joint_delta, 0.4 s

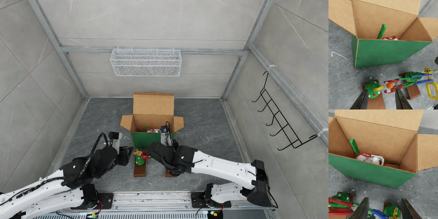R joints 70 73 64 -48 44 45, 216 -63 223, 79 12 -60, 18 -98 3, 43. L joints -62 43 42 -35 -25 -42, 185 113 217, 72 -44 -53, -28 -89 36, 39. Camera -124 -42 876, 65 -2 -76, -1 -100 2

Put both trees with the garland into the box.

R563362400470515520501 L359585559391333452506
